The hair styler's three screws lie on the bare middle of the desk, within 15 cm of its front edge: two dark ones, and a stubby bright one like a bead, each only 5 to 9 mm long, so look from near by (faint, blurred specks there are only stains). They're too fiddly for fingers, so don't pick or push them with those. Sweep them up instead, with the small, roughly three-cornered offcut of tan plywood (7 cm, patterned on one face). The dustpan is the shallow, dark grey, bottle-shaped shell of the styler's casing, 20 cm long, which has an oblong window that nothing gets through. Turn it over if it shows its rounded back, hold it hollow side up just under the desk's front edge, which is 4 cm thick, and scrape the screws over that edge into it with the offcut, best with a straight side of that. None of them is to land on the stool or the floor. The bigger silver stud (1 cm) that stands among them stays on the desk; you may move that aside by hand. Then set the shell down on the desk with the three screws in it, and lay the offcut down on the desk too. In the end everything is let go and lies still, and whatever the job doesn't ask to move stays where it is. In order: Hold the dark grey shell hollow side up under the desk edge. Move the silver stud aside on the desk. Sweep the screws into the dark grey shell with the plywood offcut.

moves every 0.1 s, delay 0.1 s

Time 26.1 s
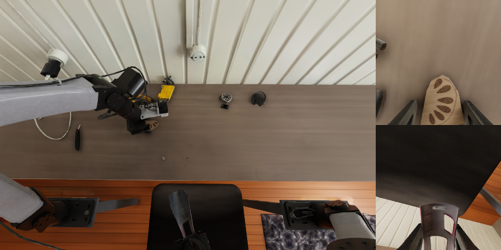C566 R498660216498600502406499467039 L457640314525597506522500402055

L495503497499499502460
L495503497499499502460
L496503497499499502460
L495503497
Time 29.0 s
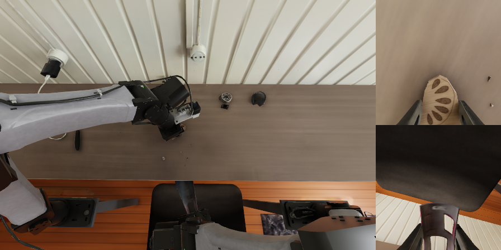C566 R501664231504600503404504471039 L484636306524597509542498409048

R488486499500498506490 L537491500502483500490
R488486499500498506490 L532492500502484501490
R488486499500498506490 L529491501502485501490
R489487499500498506490 L523491501503488501490
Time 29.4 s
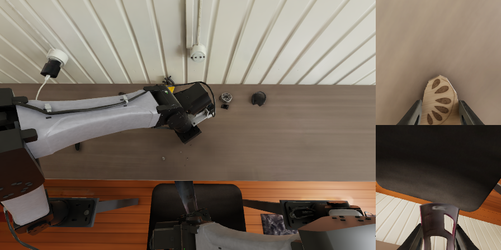C566 R501663231503600503405504470039 L498636304523597513555498417048

R491490500500499505490 L516495501503490501490
R495495500 L511499503503492502490
L510501504503493501490
R502502500 L510500505504495501490
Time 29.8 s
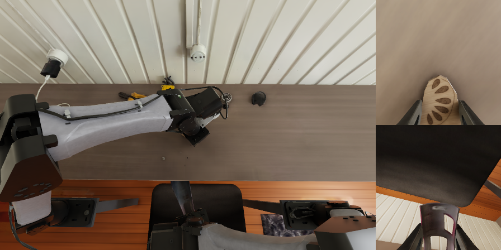C566 R498660231498600503405499469039 L503637303521597514561498421048

R502502500 L508496504504496500490
R502502500 L509495506504497500490
L508496506505498499490
L508498507505499499490
